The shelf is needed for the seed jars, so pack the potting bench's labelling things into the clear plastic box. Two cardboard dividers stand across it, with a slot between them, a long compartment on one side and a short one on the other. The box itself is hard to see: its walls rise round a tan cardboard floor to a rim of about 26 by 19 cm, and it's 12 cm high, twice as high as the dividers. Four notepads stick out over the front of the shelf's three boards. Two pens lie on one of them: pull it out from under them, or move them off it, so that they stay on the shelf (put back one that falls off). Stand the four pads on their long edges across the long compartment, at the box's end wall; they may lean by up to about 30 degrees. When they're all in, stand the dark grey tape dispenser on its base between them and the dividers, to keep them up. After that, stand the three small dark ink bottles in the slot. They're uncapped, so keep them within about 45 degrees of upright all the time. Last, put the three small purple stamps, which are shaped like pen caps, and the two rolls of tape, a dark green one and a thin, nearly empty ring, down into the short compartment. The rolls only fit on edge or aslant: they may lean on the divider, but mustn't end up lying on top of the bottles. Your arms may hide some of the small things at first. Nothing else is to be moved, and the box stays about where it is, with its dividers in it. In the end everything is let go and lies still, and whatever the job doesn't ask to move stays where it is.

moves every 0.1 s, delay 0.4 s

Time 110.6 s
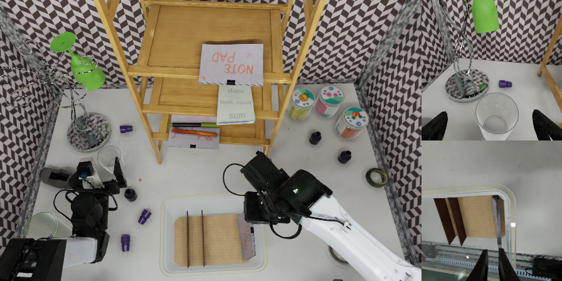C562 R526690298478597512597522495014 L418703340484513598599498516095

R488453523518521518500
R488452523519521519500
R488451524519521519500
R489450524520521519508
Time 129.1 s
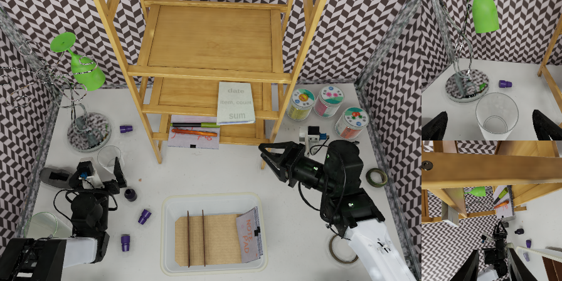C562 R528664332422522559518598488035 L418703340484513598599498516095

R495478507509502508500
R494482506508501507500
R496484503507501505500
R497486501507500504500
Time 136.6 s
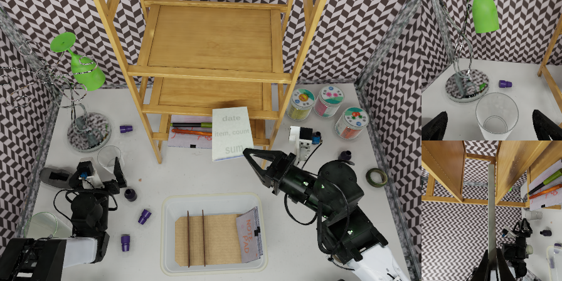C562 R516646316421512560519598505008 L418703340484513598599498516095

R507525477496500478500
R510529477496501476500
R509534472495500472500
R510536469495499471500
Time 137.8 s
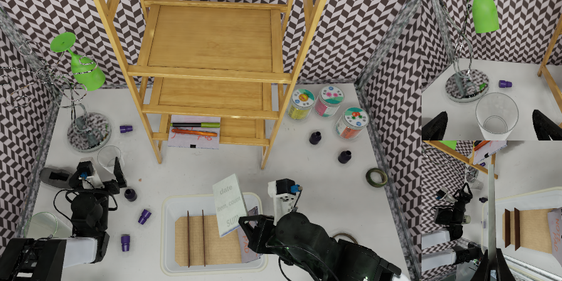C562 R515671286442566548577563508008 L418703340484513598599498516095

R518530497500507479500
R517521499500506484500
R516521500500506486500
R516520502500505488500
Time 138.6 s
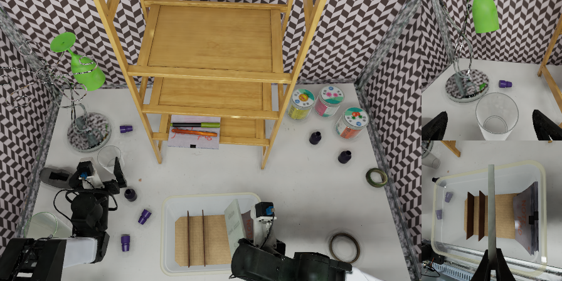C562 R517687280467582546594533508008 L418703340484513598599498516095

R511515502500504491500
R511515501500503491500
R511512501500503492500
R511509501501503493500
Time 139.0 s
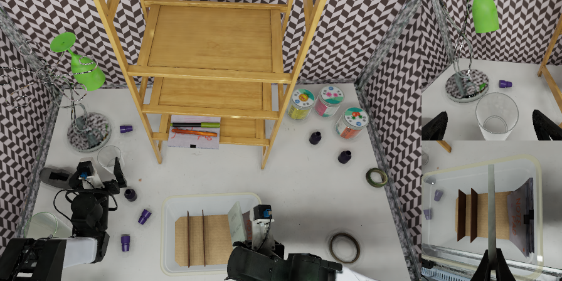C562 R518692280473584546596527507008 L418703340484513598599498516095

R510507502501503494500
R511506502501504494500
R511506502500504494500
R511506502500504494500
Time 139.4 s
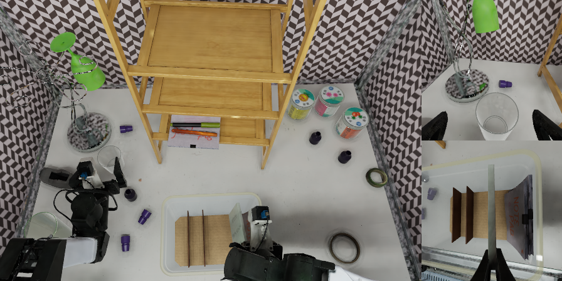C562 R518694279475585546597525508008 L418703340484513598599498516095

R511505501500503494500
R510504501500502495500
R507502500500501497500
R504501500
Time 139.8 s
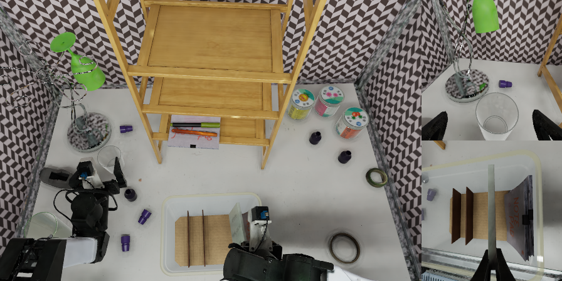C562 R519695280476585547597523506008 L418703340484513598599498516095

hold
hold
hold
hold
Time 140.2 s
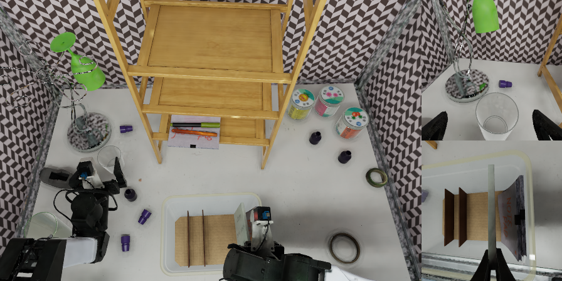C562 R521696280480586547598520505008 L418703340484513598599498516095

R499508501
R499516501
R498521501
R495518501
R492510502501500504500
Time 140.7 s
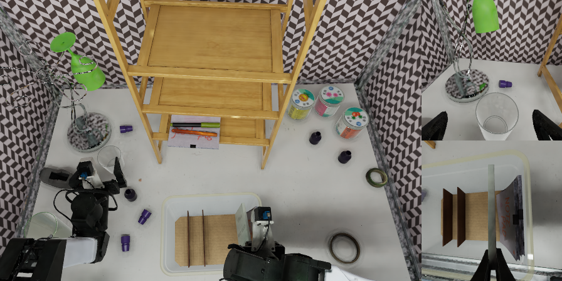C562 R521696280481586547598519505008 L418703340484513598599498516095

R492508502501500504500
R493507502501500504500
R495509502501500503500
R495505502
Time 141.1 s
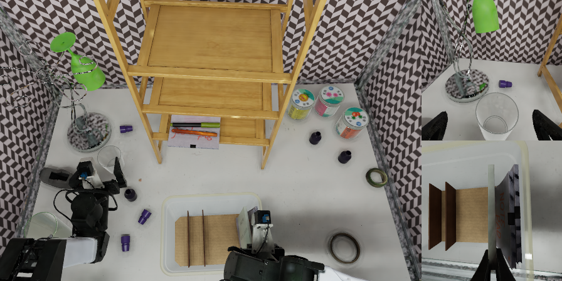C562 R523703279483587547599516505008 L418703340484513598599498516095

R495504502501500503500
R496504502501500503500
R498505502
R499504502
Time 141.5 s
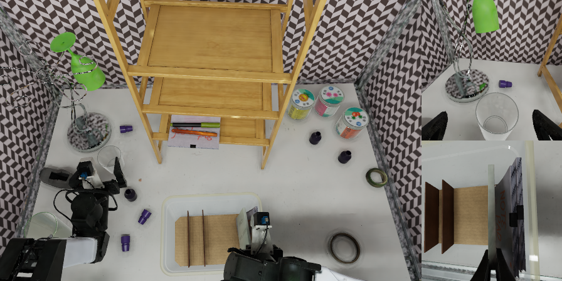C562 R523707279483587547598517505008 L418703340484513598599498516095

R500502502
R500502501
hold
hold
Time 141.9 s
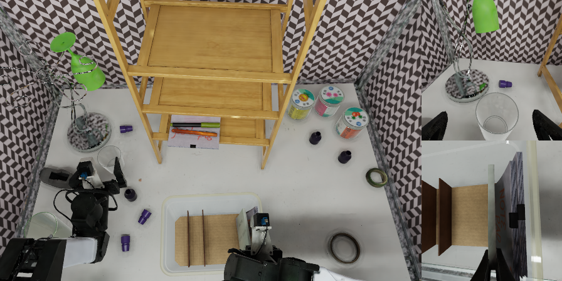C562 R522708280482586548598518505008 L418703340484513598599498516095

hold
R499501500499499501514
R500501500499499500507
hold
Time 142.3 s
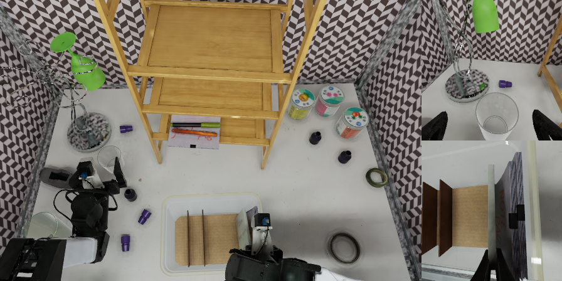C562 R523708280481586548598519505008 L418703340484513598599498516095

R499500498
R499500498
R499500498
R499500498
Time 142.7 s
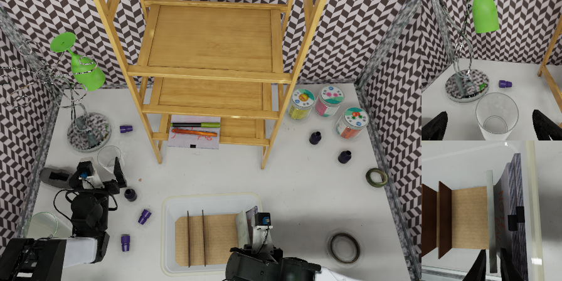C562 R523709281481585549598519504015 L418703340484513598599498516095

R500494499
R502489499
R506476500
R508463501
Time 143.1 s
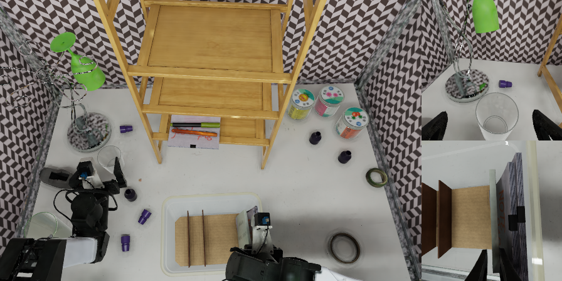C562 R523709280481586548598519505015 L418703340484513598599498516095

R504461507503498497500
R501468511505495490500
R496481517507492482500
R493487523510491477500
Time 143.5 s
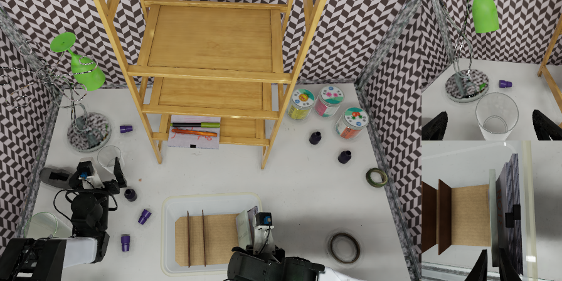C562 R524704280480586547598520505015 L418703340484513598599498516095

R490488528512490476500
R487487532514489476500
R485486535515489476500
R483487536515489475500
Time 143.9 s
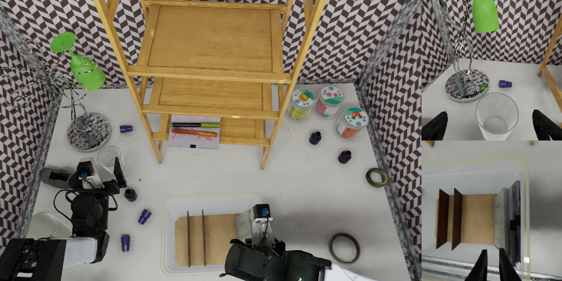C562 R521697283486586549599509512015 L418703340484513598599498516095

R482487537515488475500
R482488537515488475500
R482488538516488475508
R480487538516489475508
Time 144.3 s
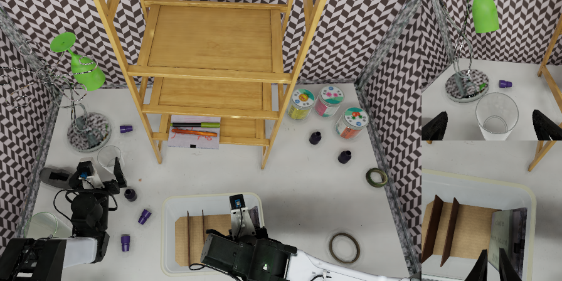C562 R515695292498582557596486523015 L418703340484513598599498516095

R478487538516489475510
R477487539516489475505
R477487538516489475508
R477486538516489475505
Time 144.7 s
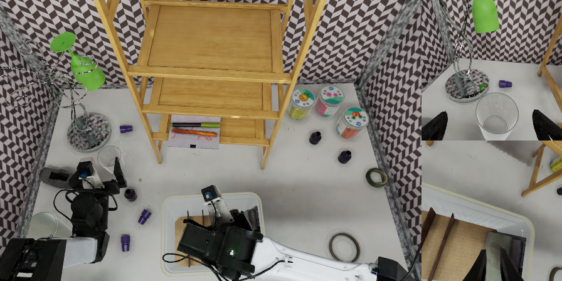C562 R508694301509574566586461532022 L418703340484513598599498516095

R475486538516489475506
R474486538516489474500
R474486538516490474500
R473486537516490474500
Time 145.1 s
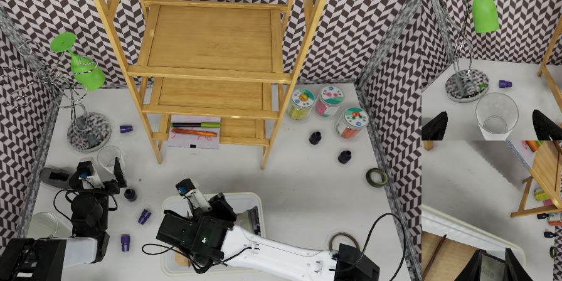C562 R501693311516563576570439537032 L418703340484513598599498516095

R473485536516491474500
R473484534515492475500
R480486526512495481500
R482487523511496483500
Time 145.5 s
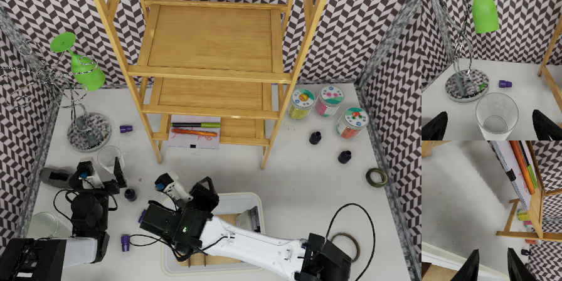C562 R493692321519550584549420536035 L418703340484513598599498516095

R484488521511497485500
R483489521511497486500
R486492517509499489500
R489493516508500491500
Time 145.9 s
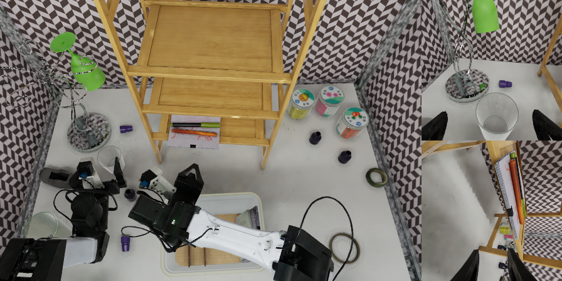C562 R487691328520539590530410532035 L418703340484513598599498516095

R492494514507501493500
R492494514506501494500
R493495513506501495500
R493496513506501496500
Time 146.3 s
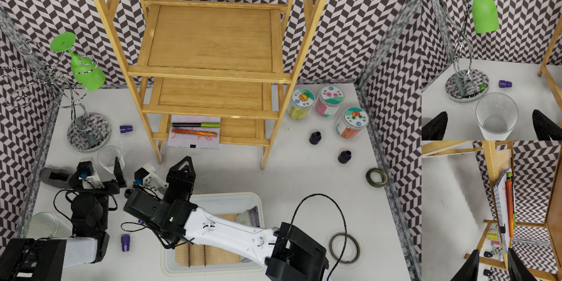C562 R482689333520530593514405527035 L418703340484513598599498516095

R493497513506501496500
R494499511505502496500
R496502507504502497500
R497503504503502498500
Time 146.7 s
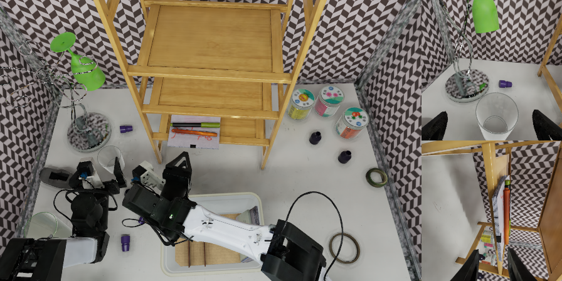C562 R481688336520526594508404525035 L418703340484513598599498516095

R498500503503502500500
R498500502503503501500
R499501502503503501500
R499501502503502501500
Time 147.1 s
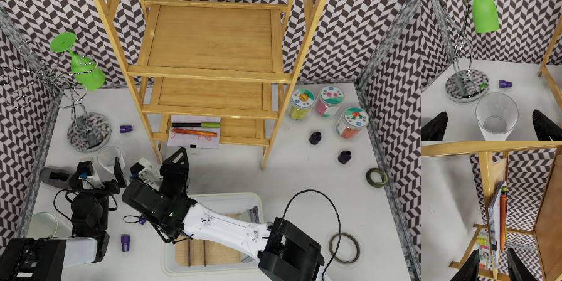C562 R480688338520524595504403523035 L418703340484513598599498516095

R499500502502502502500
R499498501
hold
hold
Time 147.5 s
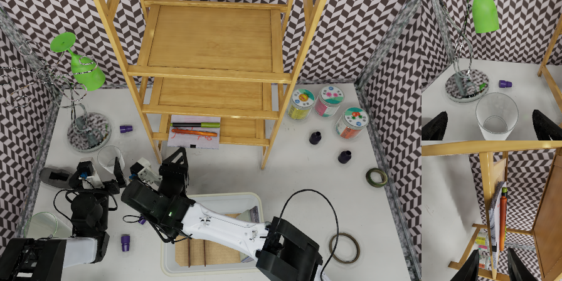C562 R480688338521522595504403522035 L418703340484513598599498516095

hold
hold
R502502505
R504504510
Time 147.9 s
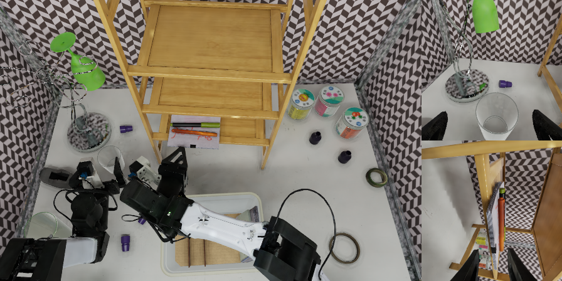C562 R479688339522521595506402520035 L418703340484513598599498516095

R505505517
R505507520
R503510519
R500513517499497498500
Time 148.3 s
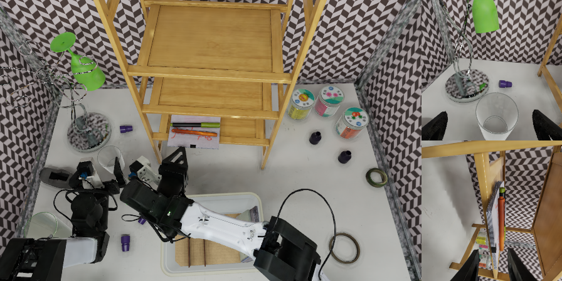C562 R480687339523521595507402520035 L418703340484513598599498516095

R497513510498496498495
R496511505498495498495
R495509501498495499494
R495508500498496499494
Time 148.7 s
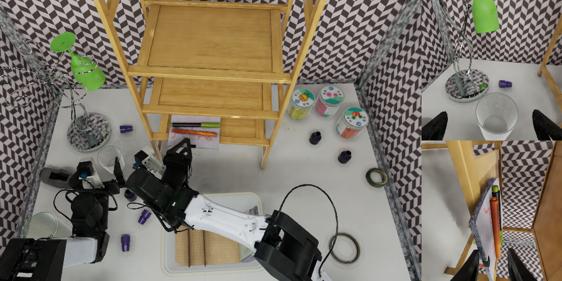C562 R483687346526519595508402518035 L418703340484513598599498516095

R496506500498496500494
R496506500498496500494
R497506499498497500495
R498503499
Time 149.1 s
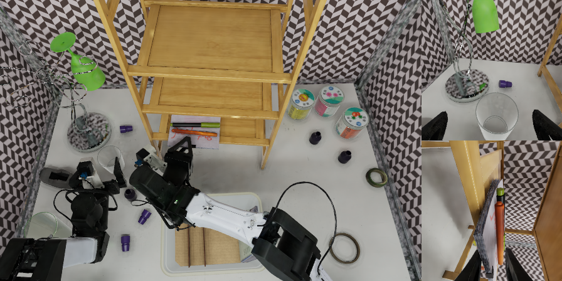C562 R483688347525519595506402518027 L418703340484513598599498516095

hold
hold
hold
R501495499500500500495
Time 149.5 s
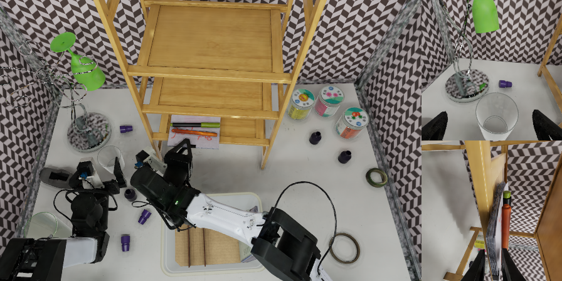C562 R482690347523521595505402520020 L418703340484513598599498516095

R501491499500500500495
R501486500500500500494
R501482499500500500494
R501479499500500500495
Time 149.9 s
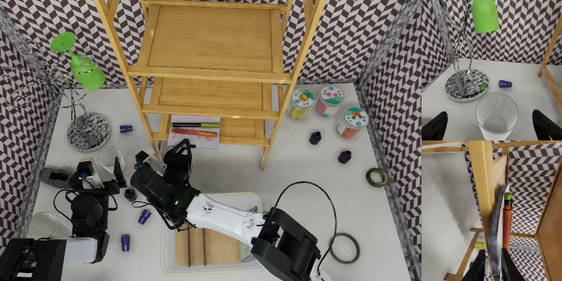C562 R481690347522521595506402520018 L418703340484513598599498516095

R501478499500500500495
R501479499500500501495
R501481499501500501495
R501484499501500502495
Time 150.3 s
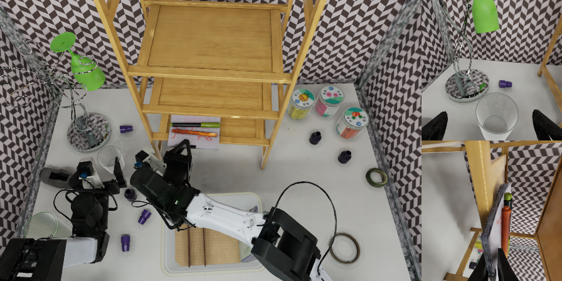C562 R482690347523521595505402521011 L418703340484513598599498516095

R501487499501500502495
R501489499501500502495
R501489499501500502507
R501489499
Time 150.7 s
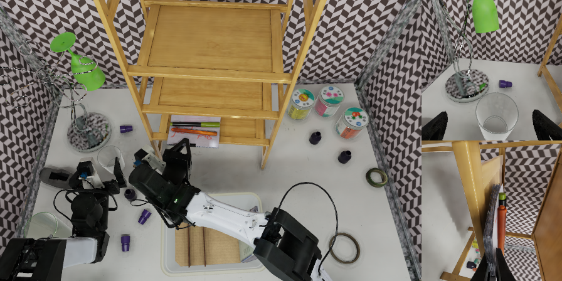C562 R481687347523521595503402521008 L418703340484513598599498516095

R501490500
R501492500
R500493500
R500494500
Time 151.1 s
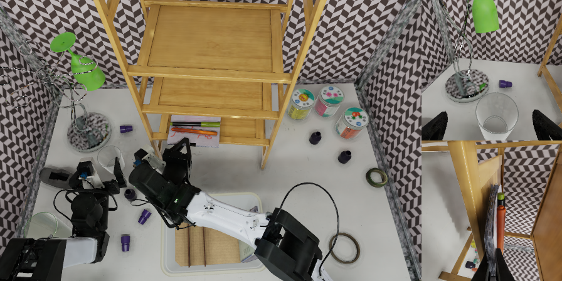C562 R482687347522521595503402521007 L418703340484513598599498516095

R500495500
R500495501
R500495501
R500496500
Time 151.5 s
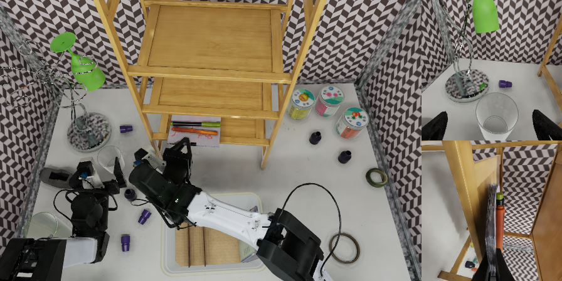C562 R482686347522521595504402521007 L418703340484513598599498516095

R500497500
R500498500
hold
hold
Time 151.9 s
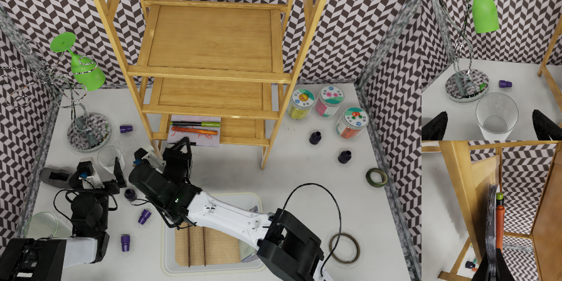C562 R482685347522521595505402521007 L418703340484513598599498516095

hold
R502495500495501500500
R504491499491500500500
R505490498486500500500
R509501496482499497500
R512510495481499494500
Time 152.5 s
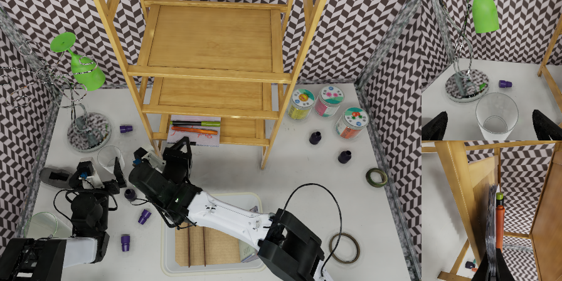C562 R482684347522521595505402521007 L418703340484513598599498516095

R512518495480499492500
R511525495481499491500
R508526496482500492500
R507532497483500491500
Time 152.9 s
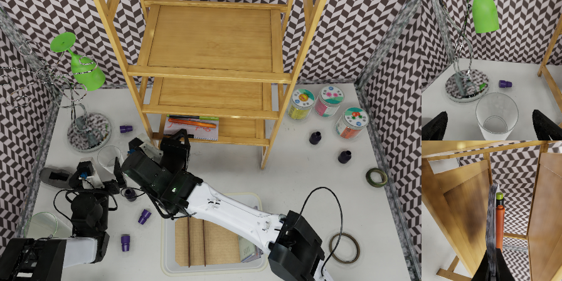C562 R481673348519531593512405529007 L418703340484513598599498516095

R505535498483499490500
R505536498486499490500
R503534499489500491500
R502532499492500492500
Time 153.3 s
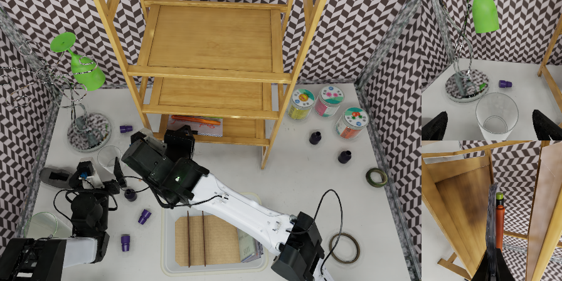C562 R484669347518541590512409539007 L418703340484513598599498516095

R500530500493500493500
R500529501494500493500
R500526501495501493500
R501519501496501495500
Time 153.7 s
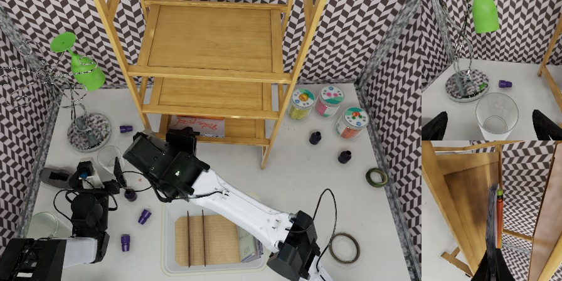C562 R485671346519546587509411545007 L418703340484513598599498516095

R501508500498500498500
R501497500
R501493500
R501493500
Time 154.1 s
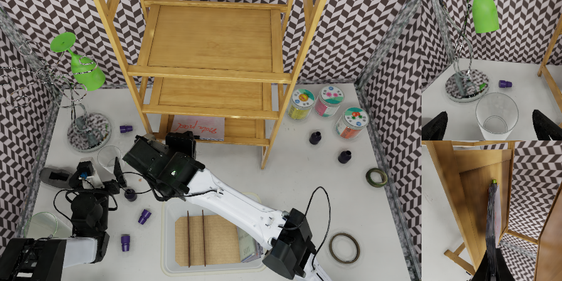C562 R485679346522550584503414550007 L418703340484513598599498516095

R501493500
R501493500
R501493499
R501494499
R501494499
R500497499
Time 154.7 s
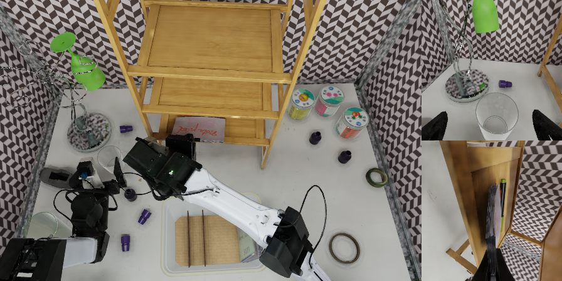C562 R485680347522550584503414551007 L418703340484513598599498516095

hold
hold
hold
R499496489 L494502500498497498500
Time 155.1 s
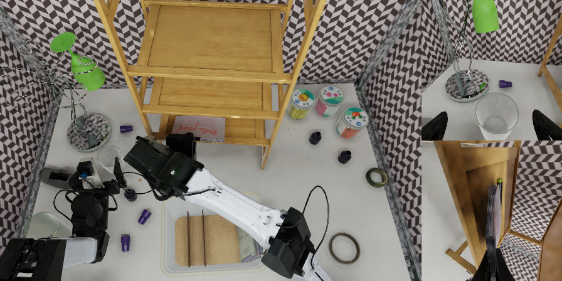C562 R485678346521550584504414550007 L418703340484513598599498516095

R498491478 L489504500495494496500
R505485470498503502500 L481506500492489493495
R509480463497505506500 L474505501490485491495
R517478462495508511500 L469508501487482489494
R524479463493511514500 L467514498484481488500
R528486464490513516500 L465520496482480487495
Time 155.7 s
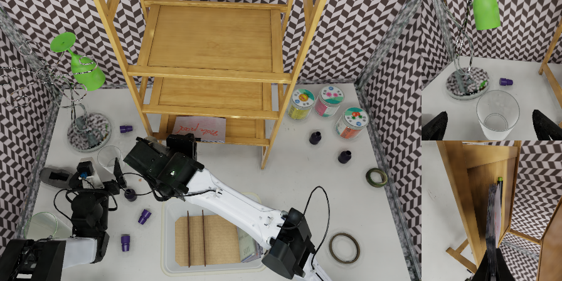C562 R485678343522551583504414552007 L416704339482517597598497519093

R527493463488515518500 L465522494481479487500
R526502461485515518500 L465523492480479486495
R524506461484516519500 L465521491480479486500
R523509460483516518500 L465519490481478486500
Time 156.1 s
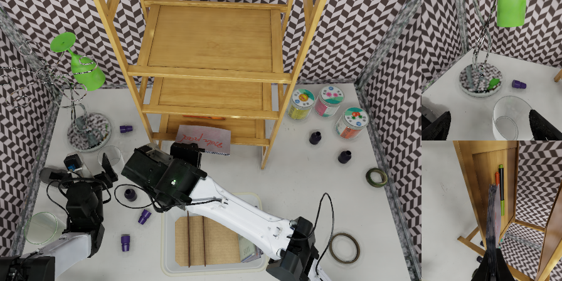C562 R490671334522557579518418554007 L408704341468528591593489536086

R523512461482517517500 L466520488480478486500
R522514462481517517500 L468522487480478486500
R522515463481518517500 L468526485478478486500
R520516463481518516500 L469526483478478486500
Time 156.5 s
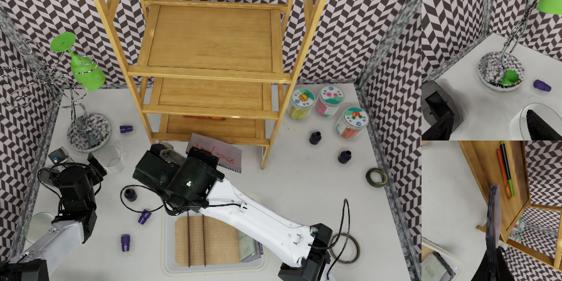C562 R498669324520571568541431560007 L397707341457546578582485555082

R520515465481519516500 L470524483478478487500
R517516466480519515500 L471522482479478487500
R516516466480519515500 L472520482479479487500
R514516466479519514500 L474519481479480487500
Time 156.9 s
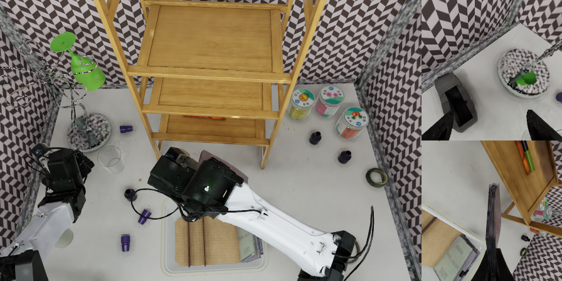C562 R504672314515584553560450562007 L388710341451563560567484572082

R512515467479519513500 L476517482480481487500
R510513469478520513500 L481516483481483488500
R509513469478520512500 L485515485482485488500
R509513470477520511500 L492513484486489491500
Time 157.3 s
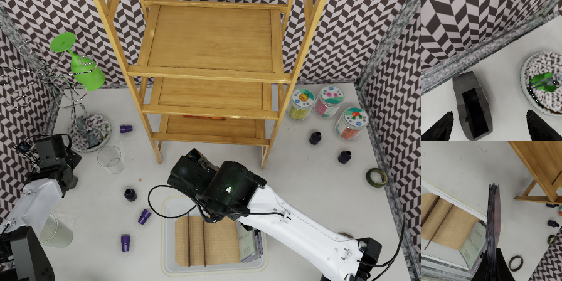C562 R510675306509593536577471557007 L378714340449577540550489586082

R508513471477519511500 L498511484489493494500
R507517476477519511500 L502509483492496496500
R506520481477520511500 L502506488494498497500
R502525489478519510500 L501505491495498498500
